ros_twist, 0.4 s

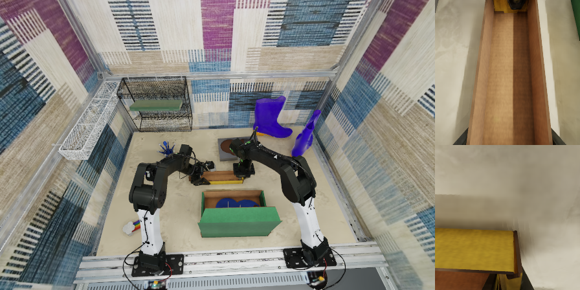R 366 -73 23, -3 5 -100, 1 -100 -5, 16. L 374 102 26, 1 -69 -72, -100 -1 0, 60. Camera -104 67 878, 63 -2 -77, -4 -100 -1

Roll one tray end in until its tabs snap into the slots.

right_twist: {linear: {x: 0.003, y: -0.003, z: -0.001}, angular: {x: 0.01, y: -0.01, z: 0.00}}
right_gripper: {position: 0.000}
left_twist: {linear: {x: -0.001, y: -0.003, z: 0.000}, angular: {x: 0.00, y: 0.00, z: 0.00}}
left_gripper: {position: 0.059}
